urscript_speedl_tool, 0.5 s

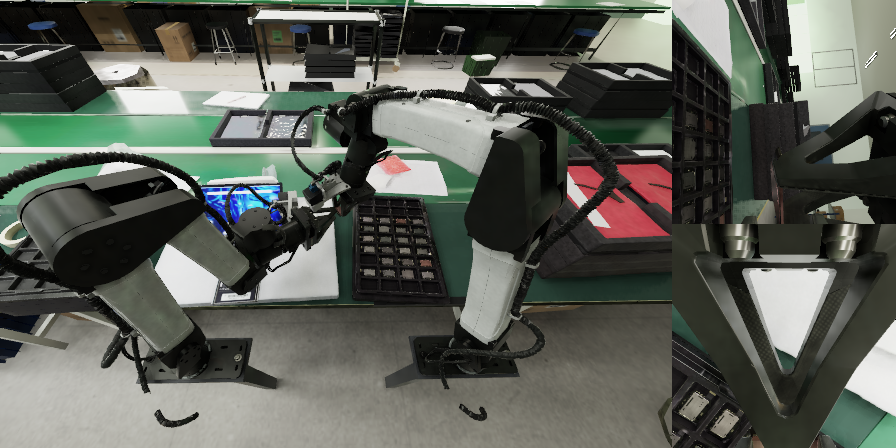R 18 417 375, -23 97 -7, -58 -8 81, 28. L -7 424 360, 81 2 58, 7 -100 -7, 23. Camera 558, 1 79 62, 100 -1 0

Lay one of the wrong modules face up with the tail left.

speedl(in_tool([0.024, -0.001, 0.003, 0.00, 0.00, 0.00]), a=5) # right
rq_move(190) # right
speedl(in_tool([-0.001, 0.000, 0.000, 0.00, 0.00, 0.00]), a=5) # left
rq_move(193) # left
